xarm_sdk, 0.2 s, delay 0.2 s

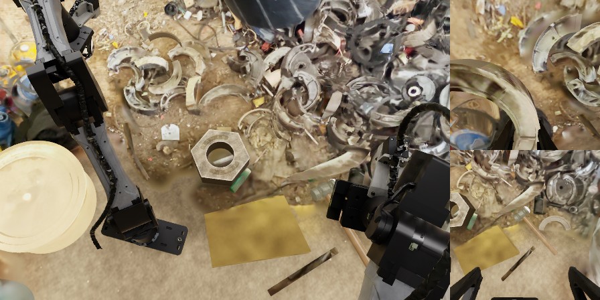R 272 -129 301, 41 20 -89, 42 -91 -1, 93. L 224 608 130, 14 5 -99, 26 -97 -1, 26. Camera -5 -50 928, 29 24 -93, 64 -77 0
right.set_servo_cartesian([271.6, -128.7, 300.8, -179.7, -27.3, 24.8])
right.set_gripper_position(850)
left.set_servo_cartesian([224.4, 607.9, 129.9, -179.4, -8.3, 14.7])
left.set_gripper_position(234)

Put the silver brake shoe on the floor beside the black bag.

left.set_servo_cartesian([233.2, 627.9, 46.2, -180.2, -10.7, -0.3])
left.set_gripper_position(0)
